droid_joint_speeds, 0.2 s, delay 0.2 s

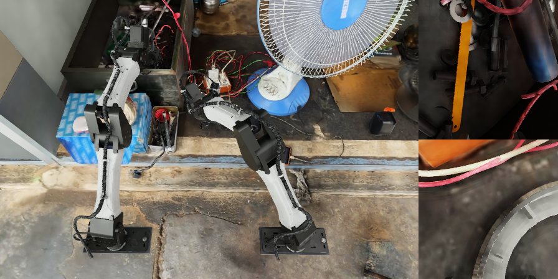R joints 37 138 108 -38 27 48, 481 -21 14, 54 -17 -82, -29 -96 1, 52. L joints -6 146 144 -45 1 -79, 645 202 134, 67 -9 -74, 69 -28 66, 32. Camera -109 -33 855, 49 2 -87, 1 -100 -2

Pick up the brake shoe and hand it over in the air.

[0.00, 0.00, 0.00, 0.00, 0.00, 0.00, 0.45, 0.00, 0.02, 0.04, -0.02, 0.00, 0.00, 0.48]
